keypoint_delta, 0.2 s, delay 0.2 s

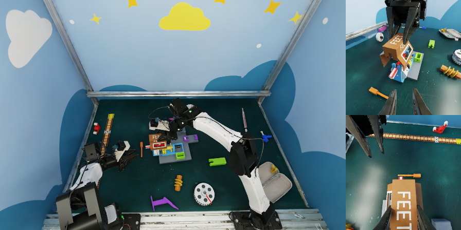R -56 740 459, -70 71 -9, -14 -1 99, 35. L -169 761 378, 82 28 50, 51 1 -86, 23. Camera 906, 1 78 63, 100 -2 0

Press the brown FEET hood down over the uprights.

R502514498495498533505499464 L500500500498500504502501496
